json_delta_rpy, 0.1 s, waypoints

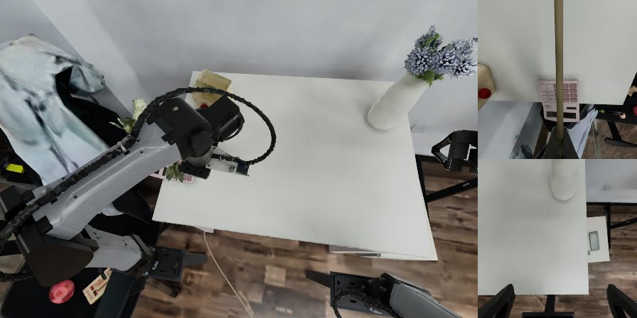R 273 -357 314, 48 0 -88, -2 -100 -1, 93. L 259 163 176, 18 20 -96, -98 15 -16, 5. Camera 52 -2 716, 38 12 -92, 13 -99 -7

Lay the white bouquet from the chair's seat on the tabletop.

{"left": {"position": {"x": 24.9, "y": -108.2, "z": -10.7}, "rotation": {"roll": -5.7, "pitch": 0.8, "yaw": -18.2}, "grip": 0.03}}
